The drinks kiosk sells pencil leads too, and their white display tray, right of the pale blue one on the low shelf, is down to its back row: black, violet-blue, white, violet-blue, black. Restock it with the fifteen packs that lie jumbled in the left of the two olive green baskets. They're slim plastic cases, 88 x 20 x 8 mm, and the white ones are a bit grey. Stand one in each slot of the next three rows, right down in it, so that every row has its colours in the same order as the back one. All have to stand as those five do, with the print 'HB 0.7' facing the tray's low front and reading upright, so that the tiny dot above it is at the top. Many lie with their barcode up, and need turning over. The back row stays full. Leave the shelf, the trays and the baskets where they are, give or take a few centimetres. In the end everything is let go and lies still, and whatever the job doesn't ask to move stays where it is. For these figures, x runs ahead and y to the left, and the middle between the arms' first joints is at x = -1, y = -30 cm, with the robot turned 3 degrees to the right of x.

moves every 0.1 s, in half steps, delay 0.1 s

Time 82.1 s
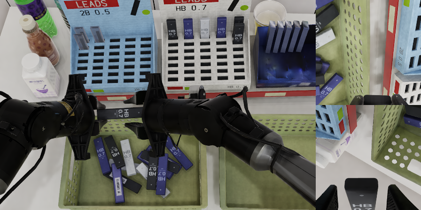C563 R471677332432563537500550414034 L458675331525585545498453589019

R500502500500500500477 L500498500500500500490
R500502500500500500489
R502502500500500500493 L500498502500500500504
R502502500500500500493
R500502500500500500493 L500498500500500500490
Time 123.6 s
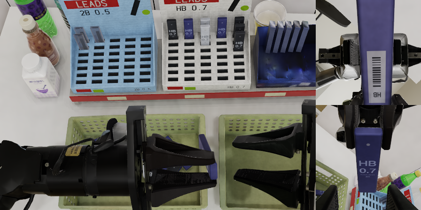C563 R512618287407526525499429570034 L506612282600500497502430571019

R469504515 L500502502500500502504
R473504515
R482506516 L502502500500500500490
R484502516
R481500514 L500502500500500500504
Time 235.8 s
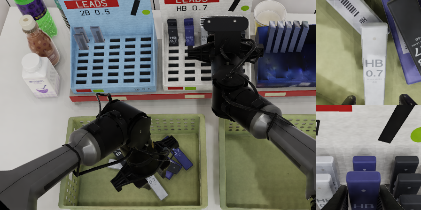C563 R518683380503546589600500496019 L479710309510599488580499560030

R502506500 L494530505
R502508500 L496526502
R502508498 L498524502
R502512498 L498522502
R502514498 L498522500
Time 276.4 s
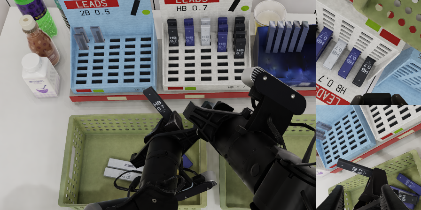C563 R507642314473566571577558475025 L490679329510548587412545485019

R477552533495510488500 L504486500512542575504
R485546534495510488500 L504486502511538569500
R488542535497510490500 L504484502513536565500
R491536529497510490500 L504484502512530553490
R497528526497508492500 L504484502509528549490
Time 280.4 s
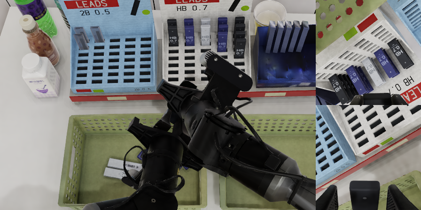C563 R500666334486573567579549463034 L491677330512546588421451536019

R502510496
R502508496 L500500500500500500504
R502508496
R502508496 L502502500498500500490
R502506496
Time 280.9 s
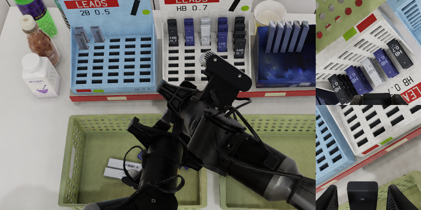C563 R500667334486573567579549463034 L491677330511546588421450536019

R500504498 L500500500500500500504
hold
L502500500500500500490
hold
R500500500498502500477 L502500500500500500504
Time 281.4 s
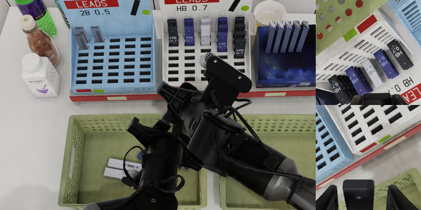C563 R500668334486574566579548463034 L491678330511546588421451536019

R500500500498502500477
R500500500500500500489 L500498500500500500490
R502500500500502498493
R502502500498502498493 L498498502500500498504
R502500500498500500493
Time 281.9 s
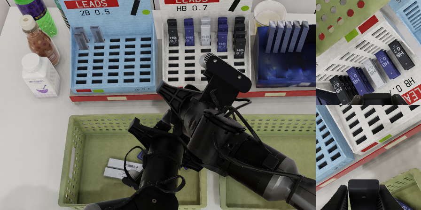C563 R500668334486574566579549463019 L491678329511546588421450536019

L500498500500500500490
hold
L500498500500500500504
hold
L500498500500500500514
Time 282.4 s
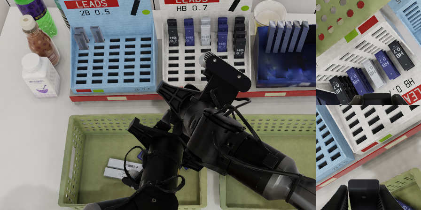C563 R499668334486574566579549462019 L491678329511547588421450537019

L500498500500500500511
L500498500500500500507
hold
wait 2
L496490480
L494480462502502504500
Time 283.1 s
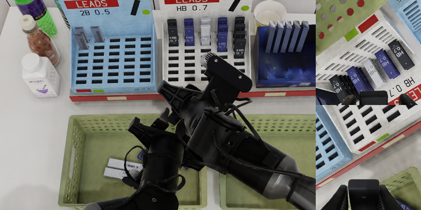C563 R500668334486575565579548461019 L491677329511547588421451536030

L475480450494492497500
L455488451485482488500
L438502462476474480500
L433514473472472479500
L435522477470472479500
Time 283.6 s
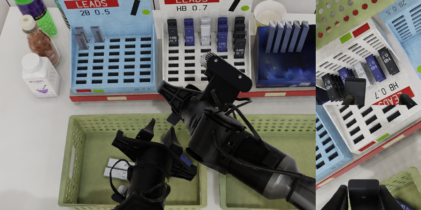C563 R500668334486575565579548461019 L484673322507552585414461532030

L440526480469472477500
L443526478469472477500
L447526475469472475500
L453524471469474473500
L456524466469474473500
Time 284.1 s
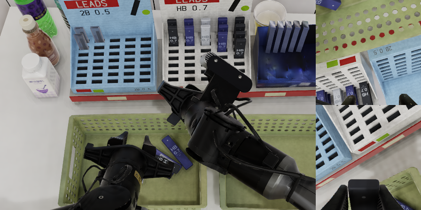C563 R500668334486575565579548461019 L473675317503568574403483519030

L462522464469476471500
L466520461471476471500
L473518459471476469500
L479516458471478469500
L483512456470478467500
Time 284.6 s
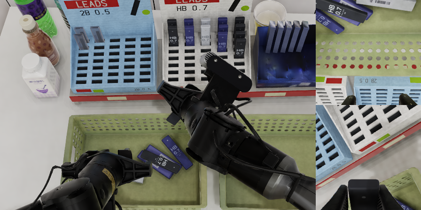C563 R500668334486575565579548462019 L466677310507580559400506502030

L487510455470478467500
L491506453472480465500
L495504450472480465500
L498506466471446455500
L500508480470412445500
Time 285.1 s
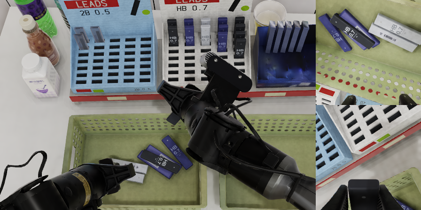C563 R500668334486574565579548462019 L463676302519587546406530482030

L501510492467386437500
L500510496467376435500
R498508518509498487490 L500510498467372433500
R498516536517494474490 L502508498467372433500
R493522549524492465490 L502508498467372433500
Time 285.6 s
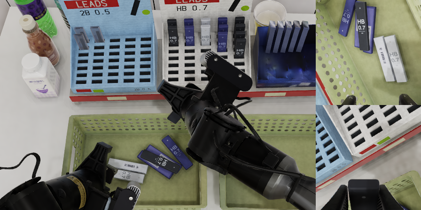C563 R501668335488573567580547463019 L463676300521588544465548420030

R486528554524490461490 L502506500467372433500
R479524550524488463490 L502508500467372435500
R477520549526486463490 L502508498467374435500
R475518547526486463490 L502506498467374435500
R471518545526486463490 L500508500467374435500
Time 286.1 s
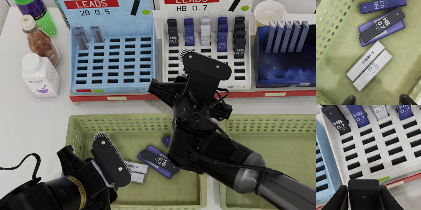C563 R499672346500562579593530477019 L463676300521588543561523424030

R468518542524486463490 L500508500467374435500
R466518538524484463490 L502506500467372435500
R464518540524484465490 L502506500477414456500
R466518540521486468490 L502506500488454477500
R469516533517488474490 L504506500497486492500
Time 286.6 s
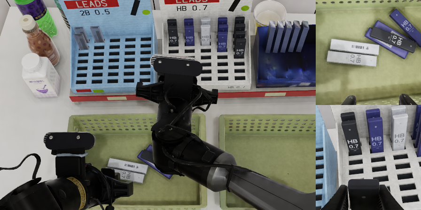C563 R494676354505547588599508491019 L463676301521588543598481491030

R481514530510494485490 L504506500
R489512527505498493490 L504506500
R497510524 L502506500
R501510524502500498490 L502506500
R503512524 L502504502
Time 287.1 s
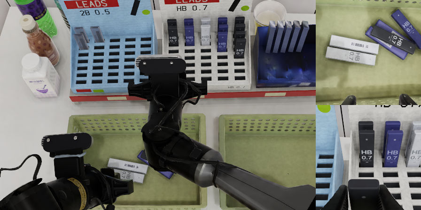C563 R490677359503541591600500496019 L463677300521588543598480495030

R501512524 L504502502
R500512522 L504500502
R502512518
R501510512
R501510506
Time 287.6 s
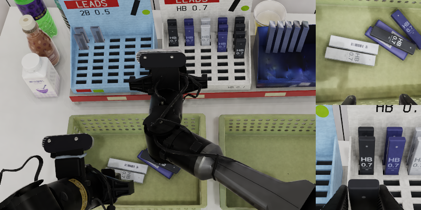C563 R490678363503540592600500497019 L463677300521588543598479495030

R500508504
R500508504
R500510504
R502508504
R502506502
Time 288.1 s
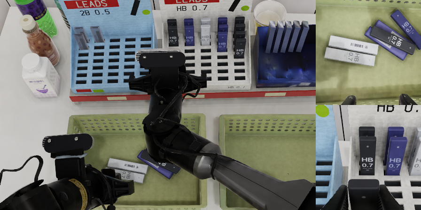C563 R490679363503540592600499497019 L463677300521588543598479495030

hold
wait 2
R501498530
R504496556
R506498558
R506502554
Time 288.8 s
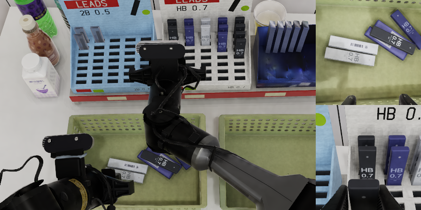C563 R490679369504540592600500495019 L463677300521588543598479495030

R501502548
R498502540
R497502532
R497504526
R496504519
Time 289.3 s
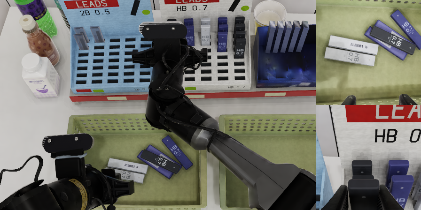C563 R491679378505540591600500495019 L463677300521588543598479495030

R497504510
R499506506
R498506502
R498508502
R498508500
